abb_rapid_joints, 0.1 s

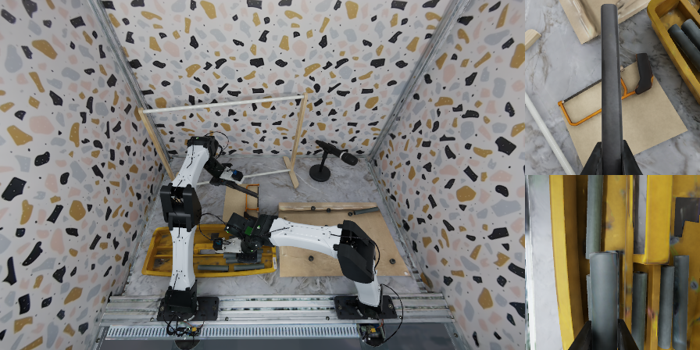R joints 67 116 92 -48 -9 -22, 157 130 95, 0 34 -94, 100 2 0, 18. L joints -6 134 131 -90 34 116, 426 170 159, -10 -56 -82, -88 44 -19, 14. Camera -125 66 894, 64 -2 -77, -1 -100 1
T_ROB_R: MoveAbsJ [67.1,116.4,92.5,-47.7,-8.6,-22.4], vmax, fine, tool0;
T_ROB_R: g_MoveTo 18.3;
T_ROB_L: MoveAbsJ [-6.3,134.5,131.4,-90.4,34.1,115.5], vmax, fine, tool0;
T_ROB_L: g_MoveTo 14.4;

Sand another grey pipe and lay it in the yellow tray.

T_ROB_R: MoveAbsJ [67.5,118.9,88.4,-45.0,-8.0,-22.6], vmax, fine, tool0;
T_ROB_R: g_MoveTo 0.0;
T_ROB_L: g_MoveTo 0.0;
